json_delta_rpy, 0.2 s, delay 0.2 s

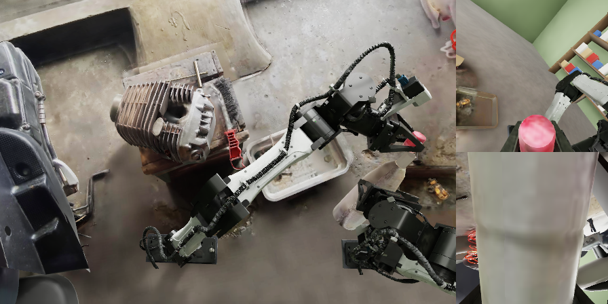R 167 -189 477, 67 5 -75, 18 96 23, 69. L 248 -226 592, -39 -92 -4, -71 27 65, 27. Camera 74 142 1228, 22 2 -98, 3 -100 -1

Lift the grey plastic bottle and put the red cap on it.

{"right": {"position": {"x": 0.3, "y": 0.3, "z": 0.3}, "grip": 0.31}, "left": {"position": {"x": 0.1, "y": -0.4, "z": -0.3}, "rotation": {"roll": -0.1, "pitch": 0.1, "yaw": -0.1}, "grip": 0.00}}
